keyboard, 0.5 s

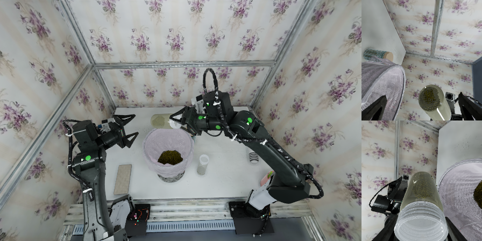R -11 439 364, -82 43 37, 49 87 7, 57. L -201 500 392, 63 20 75, 3 -97 23, 93. Camera 878, 0 77 64, 100 0 0

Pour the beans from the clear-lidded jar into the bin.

R> a17 f1 s11 q2 j1 x18 L> d15 r21 s29 k3 e1 l7
